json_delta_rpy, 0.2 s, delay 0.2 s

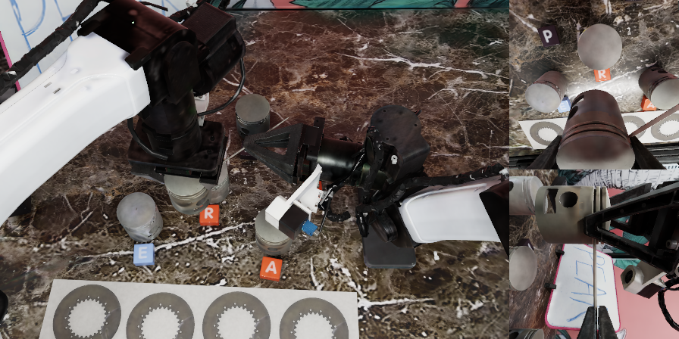R 344 16 154, 22 98 -1, 0 1 100, 2. L 292 102 159, -2 1 -100, -14 -99 -1, 57. Camera 5 0 713, 48 2 -88, 1 -100 -2

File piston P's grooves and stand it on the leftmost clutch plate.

{"right": {"position": {"x": 16.6, "y": -20.3, "z": 0.1}, "rotation": {"roll": 0.4, "pitch": 1.1, "yaw": -3.1}, "grip": 0.00}, "left": {"position": {"x": 0.8, "y": -0.4, "z": 0.1}, "rotation": {"roll": -0.2, "pitch": -0.3, "yaw": 0.0}, "grip": 0.18}}
